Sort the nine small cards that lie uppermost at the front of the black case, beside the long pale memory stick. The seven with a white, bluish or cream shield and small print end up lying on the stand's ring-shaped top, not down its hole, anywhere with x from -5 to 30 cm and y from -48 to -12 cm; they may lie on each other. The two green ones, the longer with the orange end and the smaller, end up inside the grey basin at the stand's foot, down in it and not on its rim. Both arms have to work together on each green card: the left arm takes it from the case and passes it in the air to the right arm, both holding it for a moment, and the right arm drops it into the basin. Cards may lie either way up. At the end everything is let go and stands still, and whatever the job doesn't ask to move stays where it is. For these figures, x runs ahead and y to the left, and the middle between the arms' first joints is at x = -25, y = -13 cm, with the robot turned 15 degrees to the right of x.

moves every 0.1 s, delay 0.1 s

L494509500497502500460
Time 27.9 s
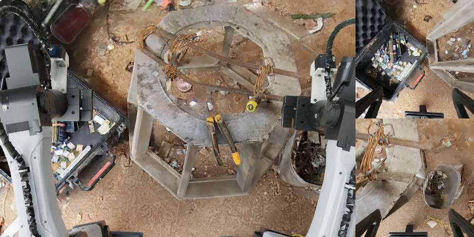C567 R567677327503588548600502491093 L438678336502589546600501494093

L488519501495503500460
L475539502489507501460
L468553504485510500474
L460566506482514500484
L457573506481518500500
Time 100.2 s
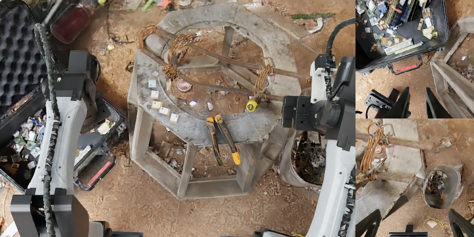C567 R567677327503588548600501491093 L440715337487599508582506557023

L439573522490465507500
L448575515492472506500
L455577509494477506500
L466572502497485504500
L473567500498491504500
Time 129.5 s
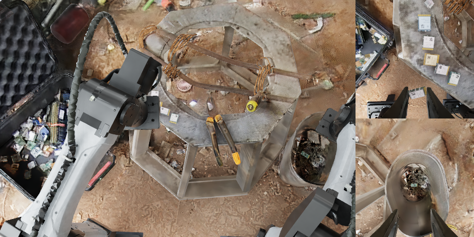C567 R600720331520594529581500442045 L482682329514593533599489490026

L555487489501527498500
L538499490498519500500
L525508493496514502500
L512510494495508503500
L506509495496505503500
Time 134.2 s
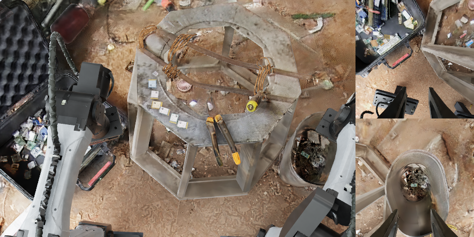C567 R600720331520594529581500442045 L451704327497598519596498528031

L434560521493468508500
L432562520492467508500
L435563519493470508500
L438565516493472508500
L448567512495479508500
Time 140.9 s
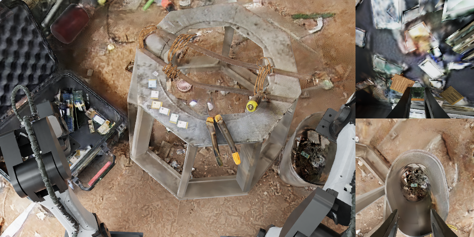C567 R600720331520593529581500442045 L408770330480598492561519577020

L502501501500500499495
L502501501500500499505
L502500501
L502500501
L502500501
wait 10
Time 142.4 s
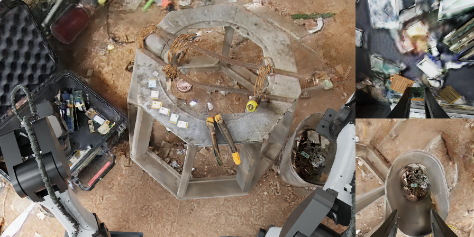C567 R600720331520593529581500442045 L408770330481598493562518577020

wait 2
R503489500502500499495 L501490500500500500507
R506478501504501497495 L503479501
R509454503509502495500 L504467504
R511435503513503493500 L503455506
R506415505520504493500 L503434509502499504500
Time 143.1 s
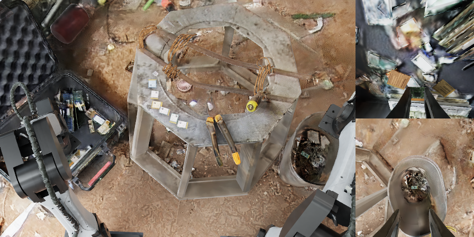C567 R601714333523592533581501442041 L410767332485599493562515577020

R499404506524505495500 L505419509503498503500
R485405512528503501500 L510405504507494500500
R474410518530501506500 L515398499511490497500
R459422526531496513500 L523400496520484490500
R447429533531493518500 L531404498527479483500
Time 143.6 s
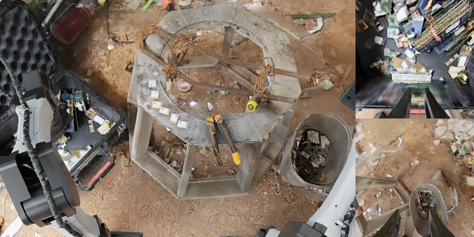C567 R600677339528574561579518442041 L413736341486599508558501581020

R433437539530487525500 L537415504534477476500
R426440541528484529500 L539422513538477471500
R421448541524481532500 L540425521541481465500
R417454542520478534500 L541425527544485462500
R413466539513476536500 L546421527544493459500
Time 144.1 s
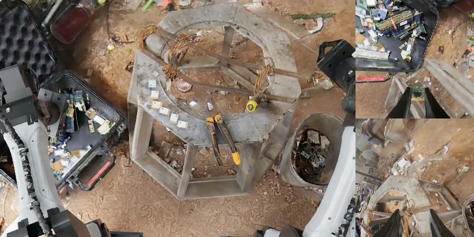C567 R573655353495554584576557468041 L427704346508586551529449581020

R410471534509474537500 L550415526544500457500
R407476526504472536500 L556406520543510457500
R405477519500471534500 L562402512541519457500
R404481510496470532500 L563408502535525464500
R403485504493469530500 L563416495531529471500
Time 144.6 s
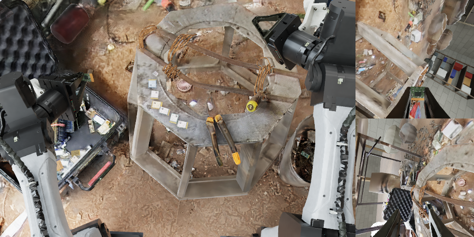C567 R536649364445540574550586491041 L447679355544539581490412547020

R404493494489469527500 L549432491524525480500
R406496489486469525500 L535447490519520487500
R409500481484470521500 L519465492514511493500
R412503476483471518500 L509478495510505497500
R425504474484474514500 L504484495508501500500
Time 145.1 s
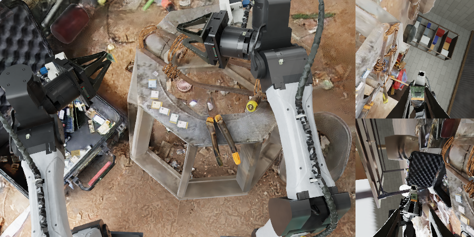C567 R497652359412530536526595485041 L462662355571509570479408533020

R436504474486477511500 L502488496507500501500
R457501481490484508500 L501489497507499501500
R471498486494489506500 L501490497507499502500
R486494492498494505500 L500491497506498502500
R494493497501496504500 L500493497504498501500
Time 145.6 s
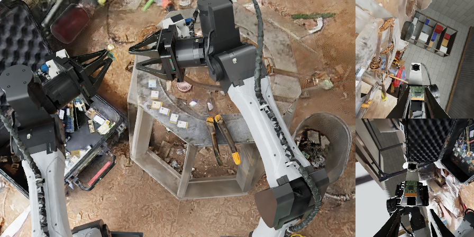C567 R475657350404526509523593473041 L463660355572506569478407530020

R498494499502498503500 L499495498504498501500
R499496500 L499497500
R499497500 L498500501
R499498499 L499501502
hold
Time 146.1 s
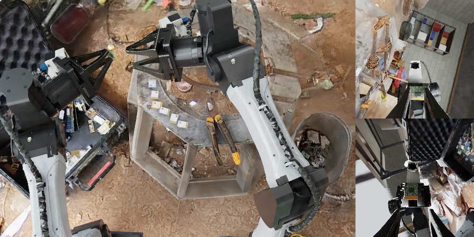C567 R474655350403524507521594473041 L463658354572504569479406526020

hold
hold
hold
hold
hold
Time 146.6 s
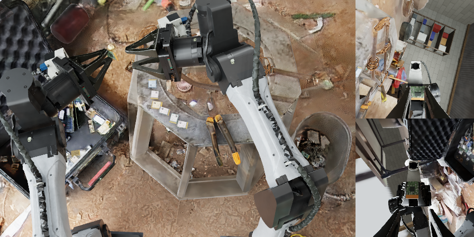C567 R474655350403523507520594474041 L463658354571504570479406526020

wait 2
R495498500500500499500
R490498500500500498500
R484498501
R481500504
R483504507499501498500
R486506509499502498500
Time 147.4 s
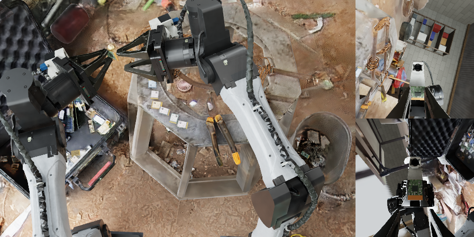C567 R469654347403523504521594475041 L463658354571504570479406526020

R490503510500503498500
R493501508501503499500
R496498508502503499500
R498498507
R499498507
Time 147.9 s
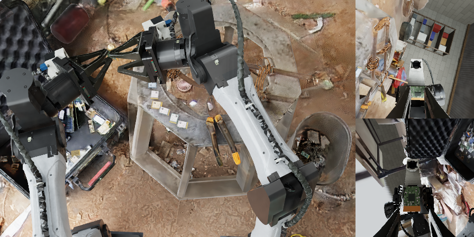C567 R466656348403525504523594473041 L463658354571504570479406526020

R499498507
R498498506
R499499505
R499501503
R499501502
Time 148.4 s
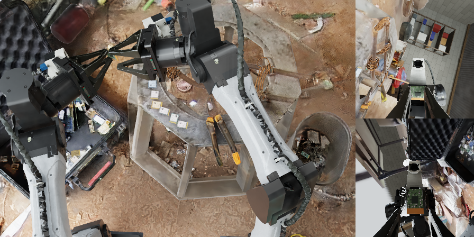C567 R466655349403525506523594475041 L463658354571504570479406526020

hold
hold
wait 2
R500500499499499500495
R500500499499499500495
R500500499499499500490
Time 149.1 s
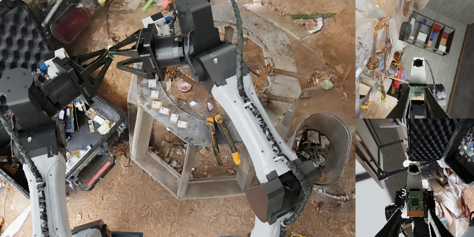C567 R466655350403525507523594475037 L463658354571504570479406526020

R501502499499499500490
R501502499499499500490
R500502499499499500490
R500501499500499500490
R501499499500500501490
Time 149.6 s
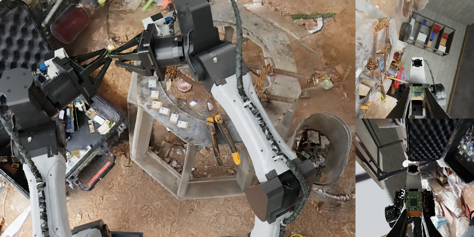C567 R466656350404526506523594474020 L463658354571504570479406526020

R501498499501500501492
R500499499501500501495
R500499499501500501495
R501499499501500501505
R501498498
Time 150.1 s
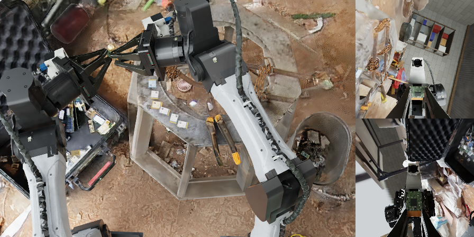C567 R466656350403525506523594474020 L463658354571504571479406526020

R501497497 L500499498
R501497497 L501498498
R501497497 L501498498
R501497497 L501498498
R501497498 L501498498
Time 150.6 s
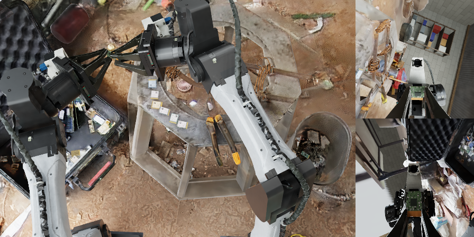C567 R466657351403525506522594474020 L463659354571504571479406526020

R501497498 L500498498
R501497498 L500498499
R501497498 L500498499
R500498499
R500498499
hold
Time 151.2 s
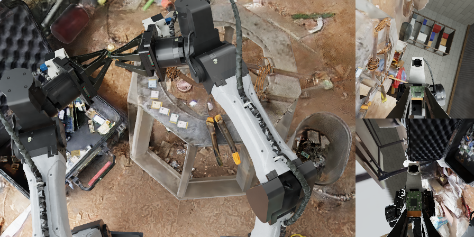C567 R466656350403525506522594474020 L463658354571504570479406527020

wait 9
L500499500500500501514
L500499500500500501514
L500500500500500501509
hold
R500502501
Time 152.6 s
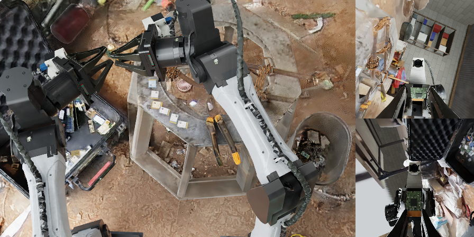C567 R466655350403524506522594475020 L463658354571504570479406527033

R500502501
R500502501 L492500494502496500500
R500502501 L484500487503493501500
R509499507501503499500 L479501483504491501500
R519496512503506499500 L477503483503490501500
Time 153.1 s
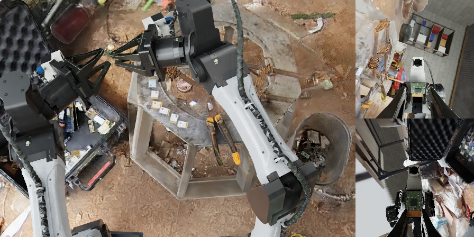C567 R466655350403525506522594475020 L461657351569503573479405524033

R540490522508512497500 L475514492498488503500
R558485530512518496500 L472524499494486505500
R578480534517525493500 L461543504486480511500
R587477533520528491500 L451557507480475517500
R593480526520530487500 L447570503472475526500
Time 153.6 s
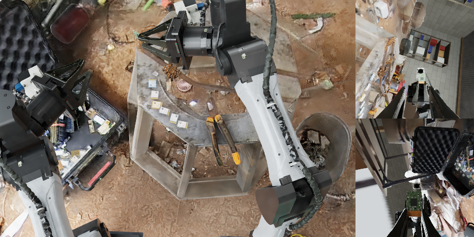C567 R484650359407525526521596483020 L450662348554510584482404523033

R595486523519531484500 L448576499466477532500
R597495517515531480500 L455584491459485537500
R599501512513532478500 L460589481454492539500
R600508503509532475500 L467587473452501539500
R601510496508533472500 L472583467451508539500
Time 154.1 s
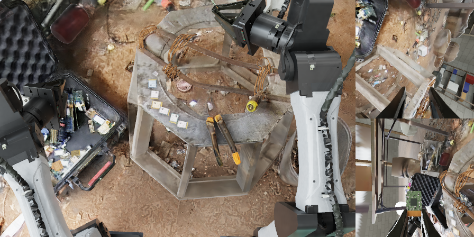C567 R521640365430527566535594498020 L432686348520560578508420559033

R601517487503532470500 L473579465452515538500
R601523481499532468500 L474576465452519537500
R599532474493531467500 L473582469455522533500
R597540469488530467500 L474586473458523530500
R592550463482527467500 L475592476466519523500
